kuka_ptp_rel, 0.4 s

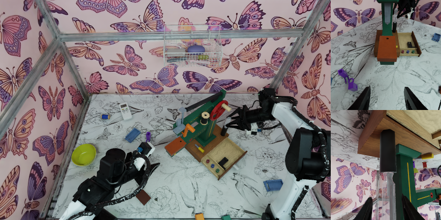R joints -6 111 88 -54 -49 106, 415 -214 158, 22 74 -63, -96 28 -1, 41. L joints -31 36 31 -23 17 10, 202 127 212, 58 -69 -44, -77 -64 -1, 50. Camera -108 70 880, 64 1 -77, 0 -100 -2

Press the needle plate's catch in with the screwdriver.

R: PTP_REL {A1 -0.05, A2 0.01, A3 -0.02, A4 -0.03, A5 -0.04, A6 -0.07}
R: GRIP(41.5)
L: GRIP(50.1)
